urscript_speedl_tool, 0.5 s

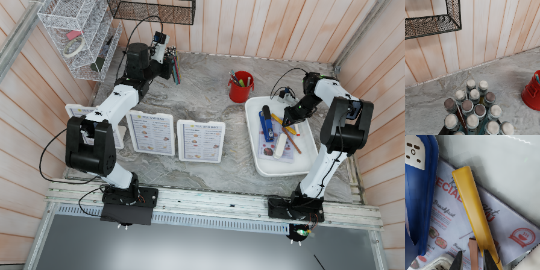R 369 877 507, -26 96 -6, 89 27 37, 20. L -105 662 658, 48 33 82, 87 -1 -50, 31. Camera 921, 2 89 46, 100 -2 0

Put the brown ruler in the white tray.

speedl(in_tool([0.001, -0.002, -0.006, 0.00, 0.00, 0.00]), a=5) # right
rq_move(203) # right
speedl(in_tool([0.000, 0.000, 0.000, 0.00, 0.00, 0.00]), a=5) # left
rq_move(255) # left
